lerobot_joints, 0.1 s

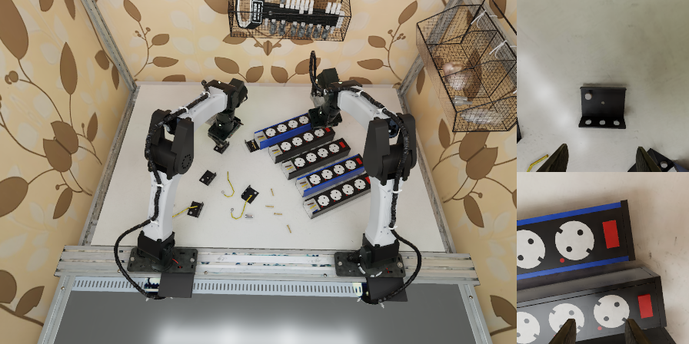R joints 15 123 101 -51 0 -1, 470 -182 84, 28 8 -96, 27 -96 0, 40. L joints -24 128 108 -68 -9 -82, 418 154 65, 9 14 -99, 86 -51 0, 56. Camera -184 17 884, 50 1 -87, 2 -100 0
{"right_j1.pos": 14.5, "right_j2.pos": 122.7, "right_j3.pos": 101.4, "right_j4.pos": -51.2, "right_j5.pos": -0.1, "right_j6.pos": -1.0, "right_grip.pos": 43, "left_j1.pos": -23.6, "left_j2.pos": 128.3, "left_j3.pos": 108.3, "left_j4.pos": -67.7, "left_j5.pos": -9.3, "left_j6.pos": -82.4, "left_grip.pos": 60}

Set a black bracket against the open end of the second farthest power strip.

{"right_j1.pos": 14.5, "right_j2.pos": 123.8, "right_j3.pos": 98.8, "right_j4.pos": -48.3, "right_j5.pos": -0.1, "right_j6.pos": -0.9, "right_grip.pos": 42, "left_j1.pos": -23.6, "left_j2.pos": 128.9, "left_j3.pos": 105.3, "left_j4.pos": -64.2, "left_j5.pos": -9.3, "left_j6.pos": -82.5, "left_grip.pos": 68}
